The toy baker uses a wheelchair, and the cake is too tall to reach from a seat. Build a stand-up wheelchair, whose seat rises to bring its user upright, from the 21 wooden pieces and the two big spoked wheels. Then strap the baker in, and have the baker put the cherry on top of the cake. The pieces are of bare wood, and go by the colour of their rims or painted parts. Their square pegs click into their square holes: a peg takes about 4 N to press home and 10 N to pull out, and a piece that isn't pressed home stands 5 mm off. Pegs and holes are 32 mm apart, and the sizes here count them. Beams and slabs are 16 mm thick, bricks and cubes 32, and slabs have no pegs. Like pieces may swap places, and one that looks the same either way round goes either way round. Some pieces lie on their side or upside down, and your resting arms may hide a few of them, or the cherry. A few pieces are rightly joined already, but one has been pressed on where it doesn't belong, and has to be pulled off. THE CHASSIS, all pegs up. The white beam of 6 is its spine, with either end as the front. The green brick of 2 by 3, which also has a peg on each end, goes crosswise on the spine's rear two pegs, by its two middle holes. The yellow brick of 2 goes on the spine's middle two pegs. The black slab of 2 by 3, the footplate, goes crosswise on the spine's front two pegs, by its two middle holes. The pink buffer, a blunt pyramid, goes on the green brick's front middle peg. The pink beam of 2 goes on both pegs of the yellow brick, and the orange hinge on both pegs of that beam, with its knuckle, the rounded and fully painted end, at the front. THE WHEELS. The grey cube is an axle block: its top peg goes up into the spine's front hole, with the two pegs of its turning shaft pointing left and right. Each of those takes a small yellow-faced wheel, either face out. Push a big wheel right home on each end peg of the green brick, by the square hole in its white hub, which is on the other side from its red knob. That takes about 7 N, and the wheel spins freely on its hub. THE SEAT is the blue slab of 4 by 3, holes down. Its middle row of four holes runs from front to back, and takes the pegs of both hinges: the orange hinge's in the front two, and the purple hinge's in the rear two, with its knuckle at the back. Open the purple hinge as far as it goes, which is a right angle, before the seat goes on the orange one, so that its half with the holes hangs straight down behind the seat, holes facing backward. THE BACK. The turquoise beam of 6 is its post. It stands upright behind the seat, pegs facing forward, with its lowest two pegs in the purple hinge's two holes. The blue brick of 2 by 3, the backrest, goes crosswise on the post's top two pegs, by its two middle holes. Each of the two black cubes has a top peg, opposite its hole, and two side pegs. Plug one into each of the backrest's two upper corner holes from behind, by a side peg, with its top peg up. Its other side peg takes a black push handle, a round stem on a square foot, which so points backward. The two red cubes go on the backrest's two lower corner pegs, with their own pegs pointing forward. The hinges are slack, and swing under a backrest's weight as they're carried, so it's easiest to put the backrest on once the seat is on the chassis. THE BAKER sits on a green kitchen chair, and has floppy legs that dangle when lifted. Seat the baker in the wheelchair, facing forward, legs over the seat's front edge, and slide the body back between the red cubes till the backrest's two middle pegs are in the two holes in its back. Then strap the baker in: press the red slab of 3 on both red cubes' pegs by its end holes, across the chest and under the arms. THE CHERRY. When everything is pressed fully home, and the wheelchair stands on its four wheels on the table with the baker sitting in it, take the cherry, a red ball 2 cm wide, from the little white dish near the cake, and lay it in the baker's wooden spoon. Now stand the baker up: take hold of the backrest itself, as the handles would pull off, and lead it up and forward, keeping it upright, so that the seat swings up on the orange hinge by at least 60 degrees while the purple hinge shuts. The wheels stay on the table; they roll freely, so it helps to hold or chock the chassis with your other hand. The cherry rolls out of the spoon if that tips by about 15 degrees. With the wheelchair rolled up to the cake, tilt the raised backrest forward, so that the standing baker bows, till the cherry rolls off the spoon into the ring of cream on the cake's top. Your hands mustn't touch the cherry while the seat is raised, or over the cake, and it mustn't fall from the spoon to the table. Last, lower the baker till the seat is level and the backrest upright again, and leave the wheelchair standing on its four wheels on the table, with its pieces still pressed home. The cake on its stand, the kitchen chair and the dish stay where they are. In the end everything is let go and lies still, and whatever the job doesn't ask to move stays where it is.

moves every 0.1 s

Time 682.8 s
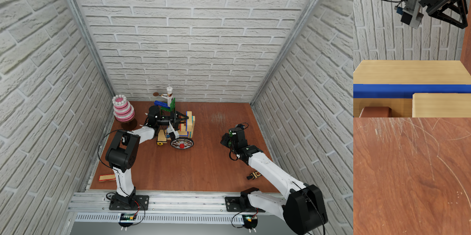C551 R585688362508571570589527463053 L523658372600498498502600501063

R531529477485517496500
R532530472485518495500
R535531468483520495500
R531528472485516495500
R534529467484518494500
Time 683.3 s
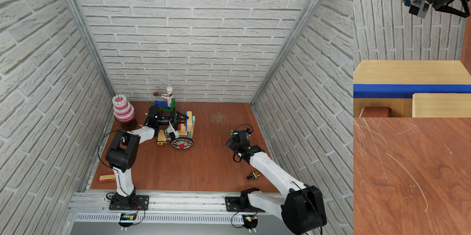C551 R595692356523576560580521443053 L523658372600498498502600501063

R535529463483520494500
R530527466484516494500
R532527460483518494500
R533527455482520493500
R529525459484517494500
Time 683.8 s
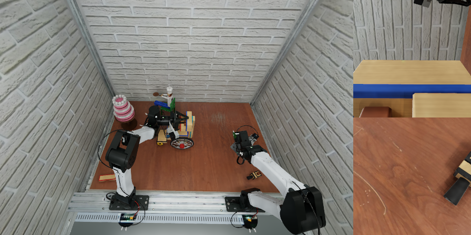C551 R604695349536580548567514427053 L523658372600498498502600501063

R525522451485517494500
R522520444486517494500
R521518436487518493500
R522517434487518492500
R521517436487517492500
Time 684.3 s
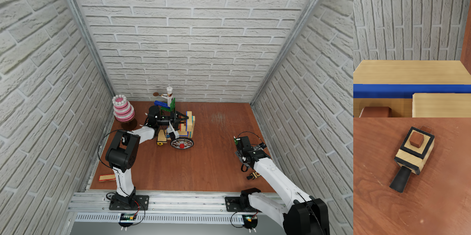C551 R610696335545581538551511415053 L523658372600498498502600501063

R521516441488516491500
R519514446488513491500
R516513456488510492500
R516512460488508492500
R515512464488507492500
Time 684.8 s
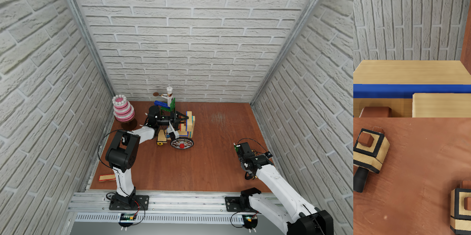C551 R613696325552579532540511409053 L523658372600498498502600501063

R514513465488506492500
R514512466488505492500
R513511468488505492500
R513511469488504492500
R513511469488504492500
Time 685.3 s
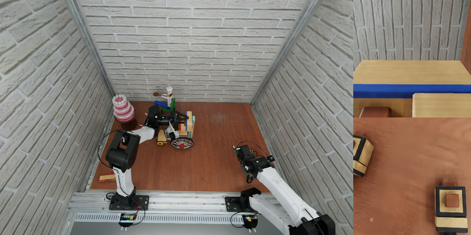C551 R614696321554579530535511407053 L523658372600498498502600501063

R513511470488504492500
R512510473488503492500
R511510476488502493500
R510509478488501493500
R510510478488501493500
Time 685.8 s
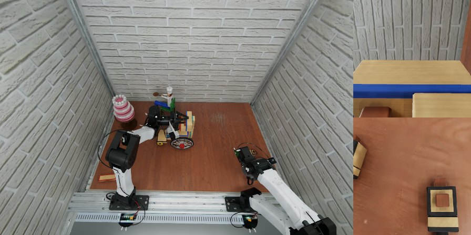C551 R615696319555578529533512406053 L523658372600498498502600501063

R510510479488501493500
R510510479488500493500
R509510479488500493500
R509510479487500493500
R509510479487500493500
R509510479487500493500
R509510480488500493500
R509510480488500493500
R510510480488500493500
R510510480488501493500
R509510480488501493500
R509510480488501493500
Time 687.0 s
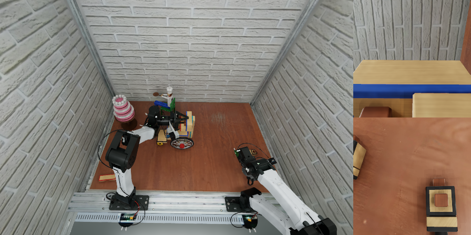C551 R615696319556578529532512406053 L523658372600498498502600501063

R509510480487500493500
R510510480487500493500
R510510480487500493500
R510510480487500493500
R510510480487500493500
R509510480487500493500
R509510480487500493500
R510510480487500493500
R510510480487500493500
R513516478486500492500
R515522477485500492500
R516523477485500492500
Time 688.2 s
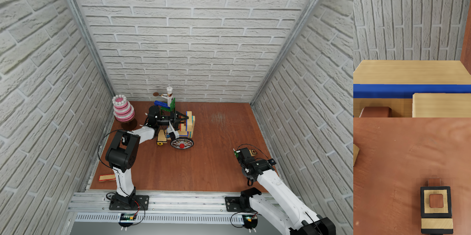C551 R616698317557578527532509406053 L523658372600498498502600501063

R515521479486500492500
R513518482487500493500
R512517482488500493500
R513517481487500493500
R512516481487499493500
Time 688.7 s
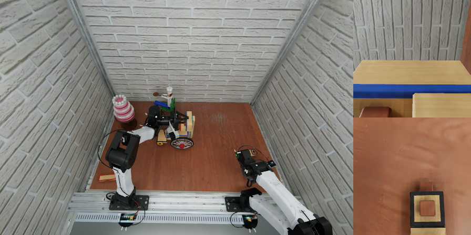C551 R618702317558578525532506405053 L523658372600498498502600501063

R512516480487500493500
R511516480487500493500
R511514480487500493500
R510512480487500494500
R509510481488500494500
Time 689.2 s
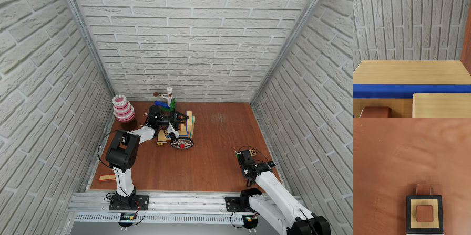C551 R619704316559577524532505405053 L523658372600498498502600501063

R508510481488500494500
R508510480488500494500
R508510480488500494500
R509511479487500494500
R509511479487500494500
R508511479487500494500
R508510480488500494500
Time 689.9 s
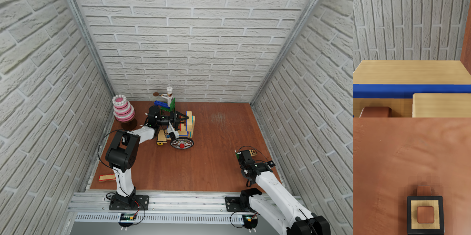C551 R619704317559577524532505406053 L523658372600498498502600501063

R508510480488500495500
R508510479488500495500
R508510480488500495500
R508510480488500495500
R508511479488500495500
R508511479488500495500
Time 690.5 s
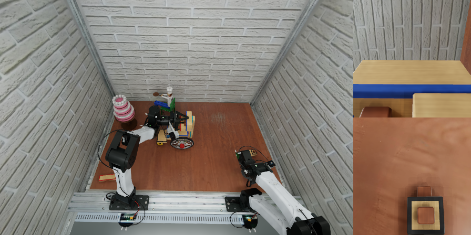C551 R619704317559577525533505406053 L523658372600498498502600501063

R508511479488501495500
R508510480488501495500
R507510480488501495500
R507510480488501495500
R507510480488501495500
R508510480488501495500
R508510480488501495500
R508510480488501495500
R507510480488501495500
R507510480488501495500
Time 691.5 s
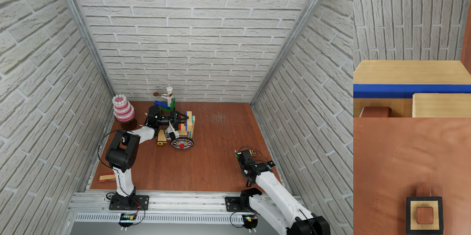C551 R619704316559577524533505406053 L523658372600498498502600501063

R507510480488501495500
R508509480488501495500
R508509480488501495500
R507509480488501495500
R507509480489501495500
R507509480488500495500
R510517479488501494500
R512523477487502494500
R513527476486502494500
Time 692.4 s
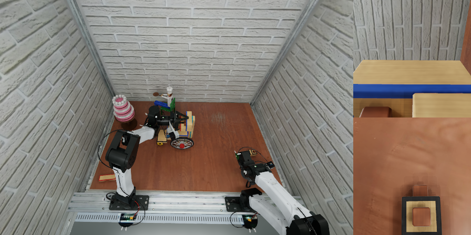C551 R620707315560577523532503405053 L523658372600498498502600501063

R513523478486501494500
R510520481488500494500
R508518482489500495500
R507517481489500495500
R509516482489500495500
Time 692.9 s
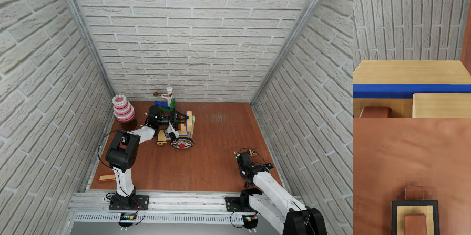C551 R621711315561577521531502405053 L523658372600498498502600501063

R511516482489500495500
R512515481488500495500
R511515481488499495500
R509514481488499496500
R508513480488499496500
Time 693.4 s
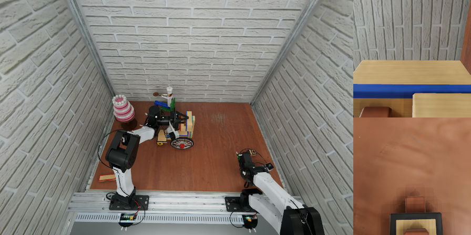C551 R623713316561576521531502405053 L523658372600498498502600501063

R506512479488500496500
R505512479488500497500
R505512478487500497500
R505512477487500497500
R505512477487500497500
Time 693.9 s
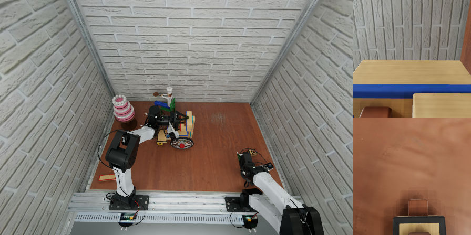C551 R623713317562576522531502405053 L523658372600498498502600501063

R505512477488500497500
R505512477488500497500
R505512477488500497500
R505512477487501497500
R505512477487501497500
R504512477488501497500
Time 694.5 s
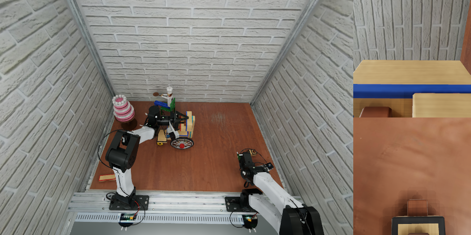C551 R623713316562576522532501405053 L523658372600498498502600501063

R504511478488501497500
R505511478488501497500
R505511477488501497500
R505510478489501497500
R504510478489500497500
R504511478489500497500
R505511477488501497500
R505511477488501497500
R505511477488501497500
R504511477488501497500
R504511477488501497500
R505511478488501497500
R505510478489501497500
R505510478489501497500
R504510478489501497500
R504511478488501497500
R505511478488500497500
R505510478489501497500
R505510478489501497500
R504511477488501497500
R503512475487500498500
R502513473487500498500
R503513473487500498500
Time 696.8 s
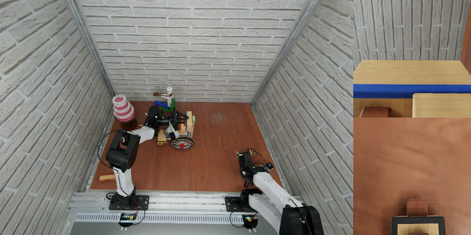C551 R623714316562576521532501405053 L523658372600498498502600501063

R503513473487501498500
R503513474487501498500
R503513474487501498500
R503513475487501498500
R503512475487500498500
R503512475487500498500
R503512475487500498500
R503513475487500498500
R503513475487500498500
R503513474487500498500
R503513474487500498500
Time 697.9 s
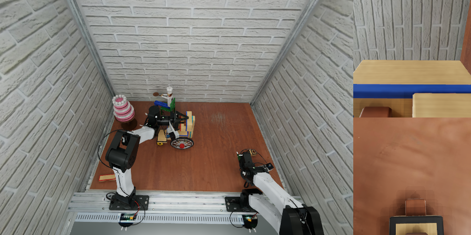C551 R624714316562576522531502405053 L523658372600498498502600501063

R503513474486501498500
R503513474486501498500
R503512475487500498500
R503512476487500498500
R503512476487500498500
R503512475487500498500
R503512475487500498500
R503512475487500498500
R503513475486500498500
R503513475486500498500
R503513475487500498500
R503512475487500498500
R503512475487500498500
R503513474486500498500
R503513475486500498500
R503513475486500498460
R503512475487500498460
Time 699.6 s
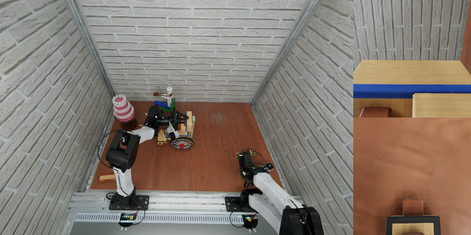C551 R624714316562576522531502405033 L523658372600498498502600501063

R503512475487500498465
R503512475487501498470
R503513475486500498470
R503512475487500498470
R503499476487500498490
R503487476487500498490
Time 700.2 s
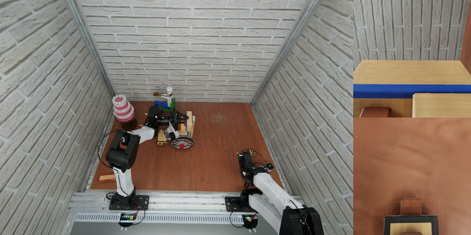C551 R624713315562576521531501405031 L523658372600498498502600501063

R497479482486493499490
R492476488485487500490
R487488490482480500490
R484498492481476500490
R482504493481473500490
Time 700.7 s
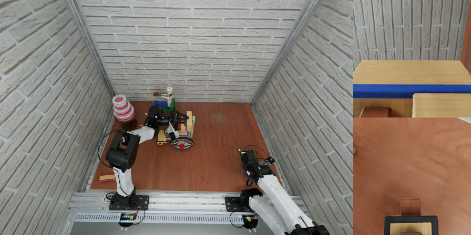C551 R619702319556576532548501412031 L523658372600498498502600501063

R480503496483472500490
R479500500485472499490
R479500501486471498490
R479500500487471497490
R479499500489471497490
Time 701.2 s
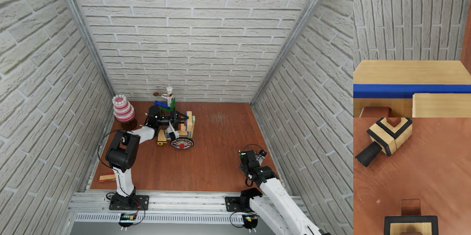C551 R611698324544578546575497434031 L523658372600498498502600501063

R478497501490471496490
R479497501491471495490
R478497501491471495490
R478497502491471495490
R476497504490471496490
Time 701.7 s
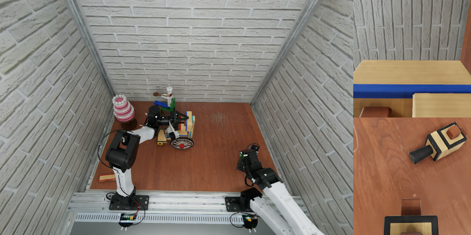C551 R604693327531577556591494459031 L523658372600498498502600501063

R475498505489470496490
R474498506490470497490
R473499507490469497490
R473499507491469497490
R473497508492469498490
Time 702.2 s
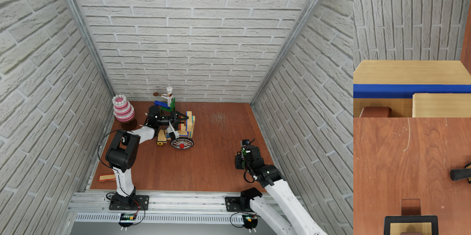C551 R594687332511579561599490496031 L523658372600498498502600501063

R473496508494469498490
R472495508495469498490
R471494508496469498490
R471494508497469499490
R470491510496469499490
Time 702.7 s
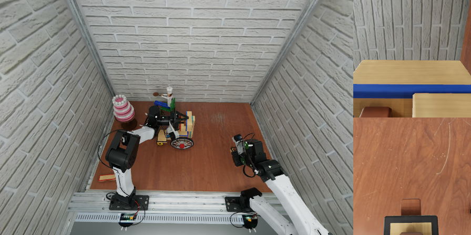C551 R586680337492578562595487529031 L523658372600498498502600501063

R467488511494469499490
R464486513493469499490
R463489512492469499490
R464493508491469500490
R463496506491468500490
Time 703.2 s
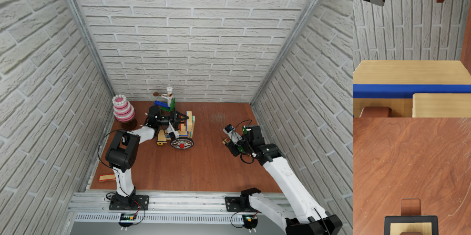C551 R575670346474579556580485558031 L523658372600498498502600501063

R461496505492468501490
R460497505492468501490
R460499503491467502490
R461500502491467502490
R465501499491467502490
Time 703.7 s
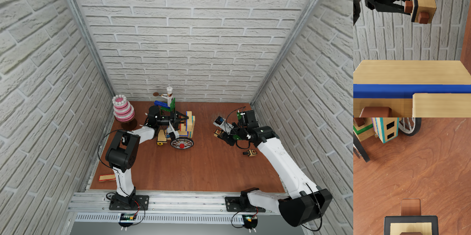C551 R563662355457579544555484582031 L523658372600498498502600501063

R468501496491467501490
R471502494492468502490
R472503492492468502490
R472505490491468503490
R473507490491470504490
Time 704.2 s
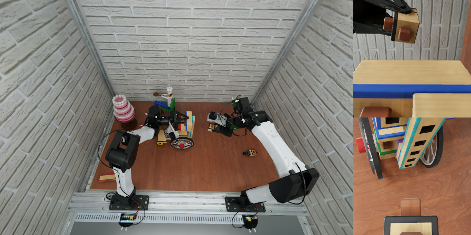C551 R554656360445578530525481595031 L523658372600498498502600501063

R479510487490476504490
R480513483489482504490
R481514482489487503490
R480514484489490503490
R482514486488493503490
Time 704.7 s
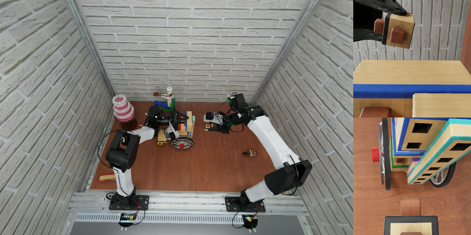C551 R549655360440577521509480598031 L523658372600498498502600501063

R483515488488494502490
R484515489488495502490
R484515489488495502490
R487515490488496502490
R490515490488496502490
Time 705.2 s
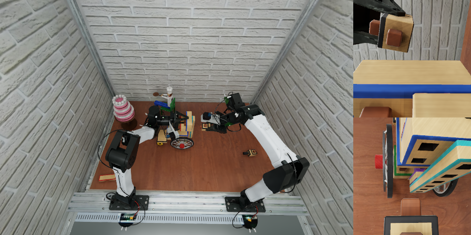C551 R546655360439577519506480598031 L523658372600498498502600501063

R492515490488497502490
R492516489488497502490
R492516489488497502490
R492516489488497502490
R493516489488497502490
R492516489488497502490
R493516489488497502490
R493516489488497502490
R493516489488497502490
R493516489488497502490
R493516489488497502490
R494515490489498501490
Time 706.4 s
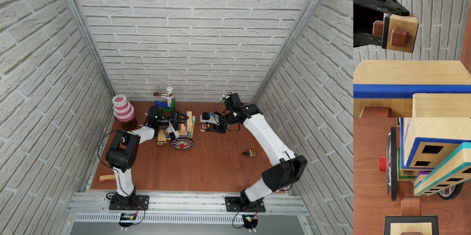C551 R544657359437576515505485599031 L523658372600498498502600501063

R496510491492498501490
R498505493495499500490
R499503494497500500490
R500504496
R500503496
R500503497
R500503497
R500504497
R500503497
R500503497
R500503497
R500503497
R497501500495500500490
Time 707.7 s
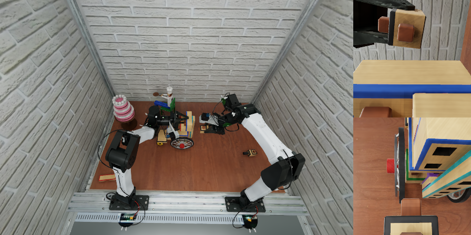C551 R543658358437577511504489599031 L523658372600498498502600501063

R494498503493500501490
R494497504494500501490
R494496504494500501490
R495495501494500501490
R494493502494499501490
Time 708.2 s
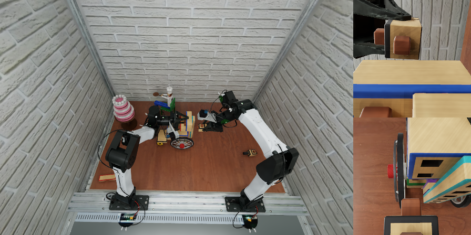C551 R541657361436577506504495600031 L523658372600498498502600501063

R495495501495500501490
R495496501495500501490
R496496501494500501490
R497496501496500501490
R498498499497500500490
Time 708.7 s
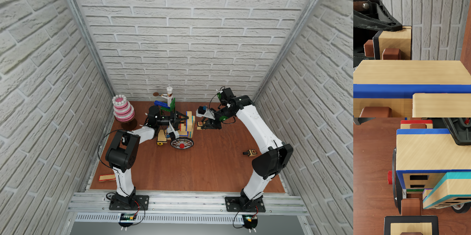C551 R539655362435576503504499600031 L523658372600498498502600501063

R500500497
R500499498
hold
hold
hold
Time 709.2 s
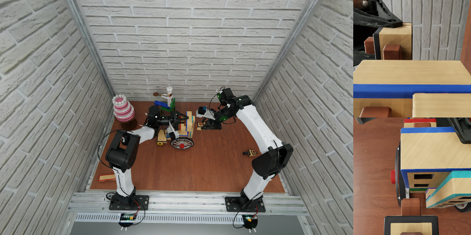C551 R540655362435576502504500600031 L523658372600498498502600501063

hold
hold
hold
hold
hold
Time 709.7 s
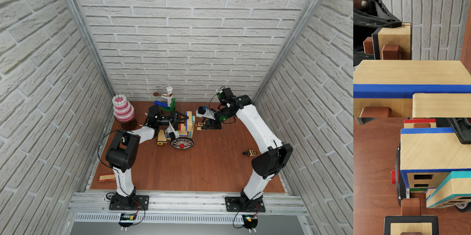C551 R539655362436576502504501600031 L523658372600498498502600501063

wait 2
R498501501500500499490
R496503502501500497490
R496503501
R499504501501501497490
R502503503501502497490
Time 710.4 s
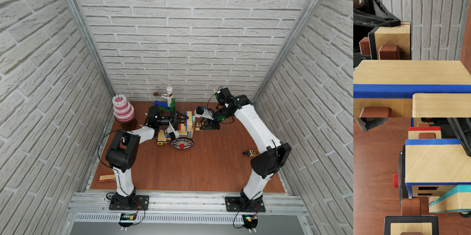C551 R537655361435576500503502600031 L523658372600498498502600501063

R504503504502502497490
R504503504502501497490
R504503504502501497490
R504503504502501497490
R504503504502501497490
R504503504502501497490
R504503504502501497490
R503503503502501498490
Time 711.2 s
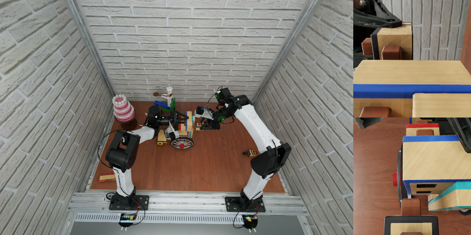C551 R538656361437577501504502600031 L523658372600498498502600501063

R502502503
R501501502
R501501502
hold
hold
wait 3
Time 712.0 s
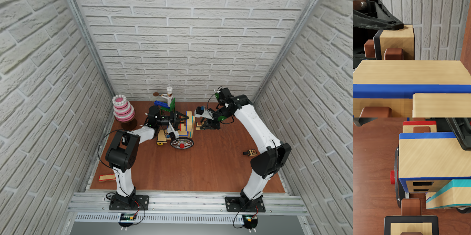C551 R538656362437578502504501600031 L523658372600498498502600501063

hold
hold
hold
hold
hold
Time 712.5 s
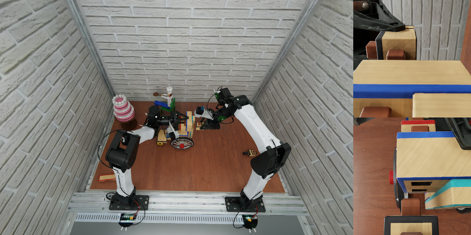C551 R538656362437578502504500600031 L523658372600498498502600501063

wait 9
R499497502501500501490
R497495504501499503490
R497495504
R496495503
R496495503
R496495503
R496495503
R496495503
R496495503
R496495503
R496495503
R496496503
R497499502
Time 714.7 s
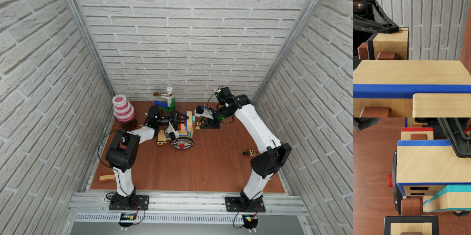C551 R537654363436577503503499600031 L523658372600498498502600501063

R498502501
R499503501
R499503501
R499503501
R499503501
R499503502
R499503502
R499503501
R499503501
R499503501
R499503501
R499503501
R499503501
R500503501
hold
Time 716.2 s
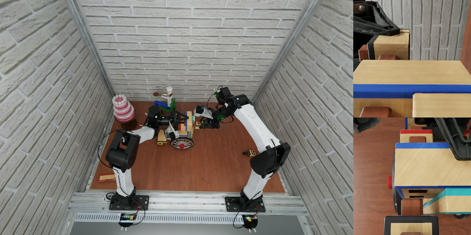C551 R537655363435576502503499600031 L523658372600498498502600501063

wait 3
R499501502
R497503503498500501490
R497502503
R497500502
R499497501
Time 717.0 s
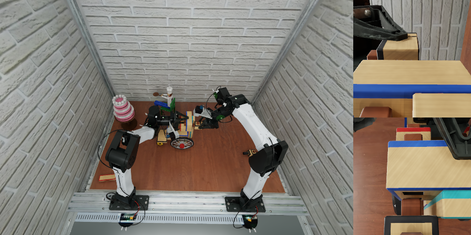C551 R536657364435576500503502600031 L523658372600498498502600501063

R499496500
R499496500
R500497500
R500497500
R500497500
R500497500
R500497500
R500497500
R500498500
hold
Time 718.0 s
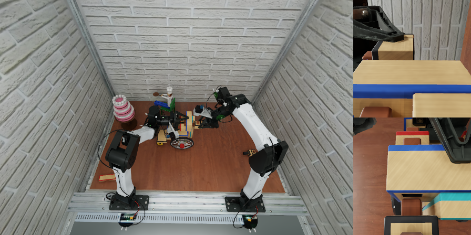C551 R536656364434576501503501600031 L523658372600498498502600501063

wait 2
R499498499
R498498499
R497498499
R497499499
R495500498
R494500499
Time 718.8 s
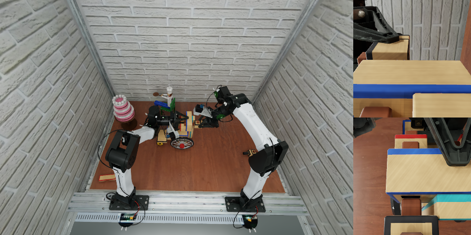C551 R536655364434575502503501600031 L523658372600498498502600501063

R492499499
R490499499
R491500499
R493501499
R493501499
